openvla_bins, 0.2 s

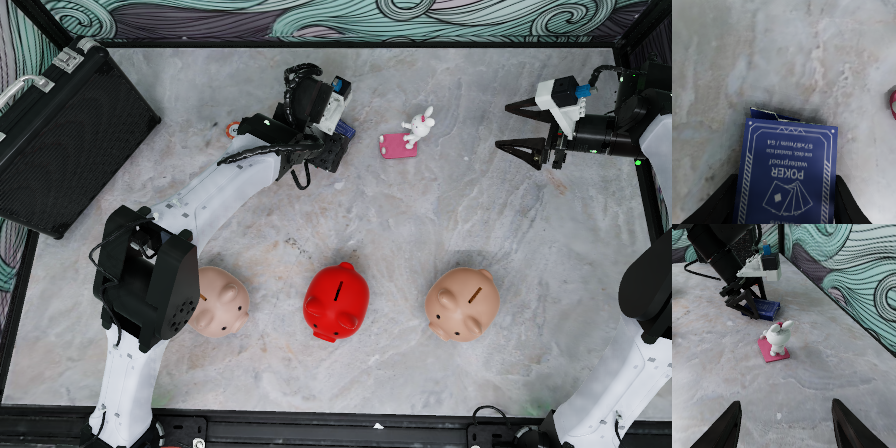R 280 -159 702, -88 -19 44, 33 -91 27, 63. L -17 -156 821, 26 -19 95, 87 48 -15, 65. Camera 758, -2 -29 -96

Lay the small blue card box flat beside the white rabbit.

128 128 128 128 128 128 167 128 128 128 128 128 128 141
